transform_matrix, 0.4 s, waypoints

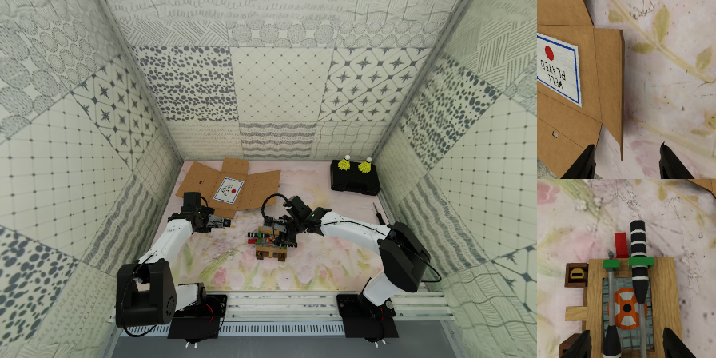R 234 18 91, 5 60 -80, 100 -9 -1, 56. L 314 308 84, 49 -8 -87, -86 13 -50, 49. Camera -94 53 859, 63 0 -77, 0 -100 0
right matrix: 0.077 0.996 0.047 0.234 0.798 -0.090 0.596 0.018 0.598 -0.008 -0.802 0.091; gripper: 0.056
left matrix: -0.153 -0.857 0.492 0.314 -0.988 0.130 -0.081 0.308 0.005 -0.499 -0.867 0.084; gripper: 0.049

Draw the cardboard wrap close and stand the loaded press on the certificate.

right matrix: 0.071 0.996 0.050 0.236 0.792 -0.087 0.604 0.032 0.606 -0.004 -0.795 0.058
left matrix: -0.146 -0.853 0.502 0.340 -0.989 0.123 -0.078 0.303 0.005 -0.508 -0.862 0.056; gripper: 0.050
